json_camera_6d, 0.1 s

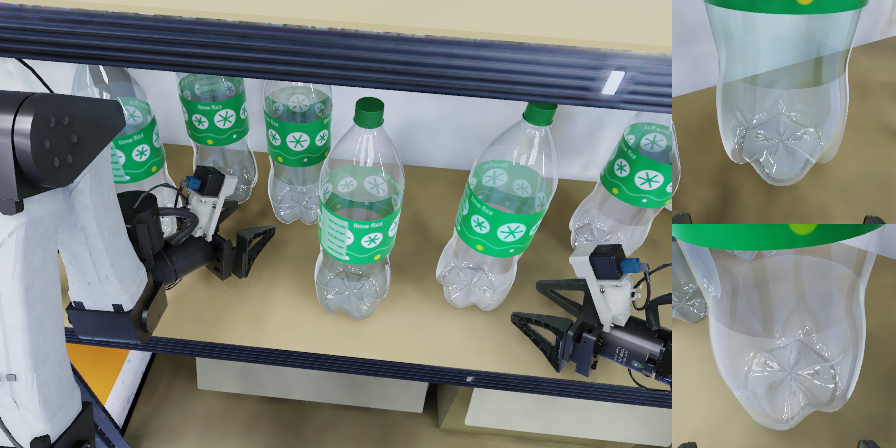R 253 102 607, -71 -28 64, 69 -47 56, 70. L -126 -6 693, 64 -38 66, 75 48 -45, 78. Camera 549, 3 -70 -72
{"right": {"position": [0.253, 0.102, 0.607], "rotation": [-0.144, -0.838, -0.526, 0.688, -0.467, 0.556], "gripper": 0.070}, "left": {"position": [-0.126, -0.006, 0.693], "rotation": [0.148, -0.788, -0.598, 0.754, 0.481, -0.448], "gripper": 0.078}}

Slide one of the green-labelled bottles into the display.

{"right": {"position": [0.253, 0.093, 0.604], "rotation": [-0.145, -0.810, -0.568, 0.664, -0.505, 0.551], "gripper": 0.070}, "left": {"position": [-0.117, -0.017, 0.700], "rotation": [0.134, -0.774, -0.619, 0.698, 0.517, -0.496], "gripper": 0.078}}
